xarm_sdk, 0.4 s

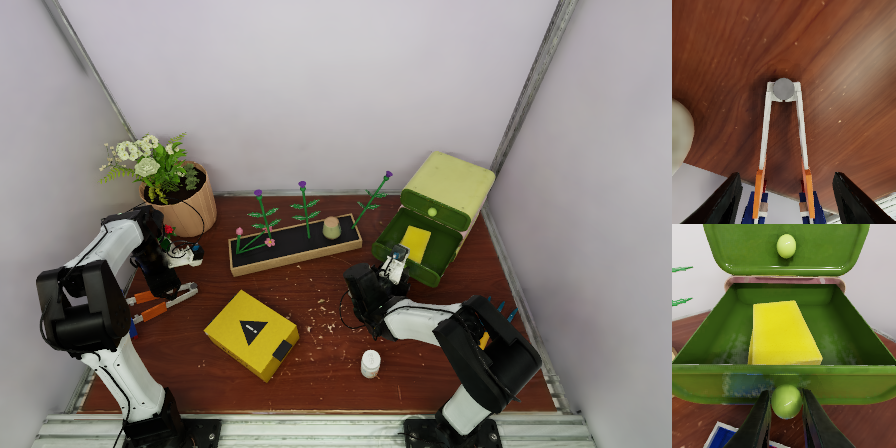R 362 -223 121, 78 -53 -32, -56 -83 2, 23. L 334 397 82, -7 8 -99, -81 -59 1, 71. Camera -113 -69 877, 64 2 -77, 0 -100 -2
right.set_servo_cartesian([361.6, -223.4, 120.5, 177.0, -71.2, -31.1])
right.set_gripper_position(221)
left.set_servo_cartesian([334.4, 397.1, 82.1, 179.5, 5.7, -53.8])
left.set_gripper_position(677)

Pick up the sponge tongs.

right.set_servo_cartesian([359.9, -224.7, 122.5, 176.4, -71.2, -30.8])
right.set_gripper_position(163)
left.set_servo_cartesian([334.5, 397.1, 82.2, 179.5, 5.7, -53.8])
left.set_gripper_position(684)
